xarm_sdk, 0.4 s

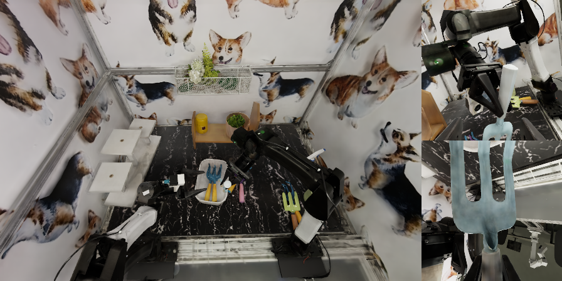R 182 0 257, -45 62 -64, -63 -73 -26, 20. L 180 91 294, 8 -98 18, -95 -13 -29, 56. Camera -114 66 872, 64 -2 -76, -3 -100 0
right.set_servo_cartesian([181.5, -0.1, 257.5, -157.9, 46.0, -24.8])
right.set_gripper_position(190)
left.set_servo_cartesian([179.8, 90.8, 293.6, -57.9, -69.7, 154.0])
left.set_gripper_position(535)

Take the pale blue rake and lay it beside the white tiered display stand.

right.set_servo_cartesian([174.4, 13.7, 260.4, -154.1, 53.4, -21.9])
right.set_gripper_position(0)
left.set_servo_cartesian([170.8, 77.5, 295.9, -60.4, -69.7, 151.5])
left.set_gripper_position(531)
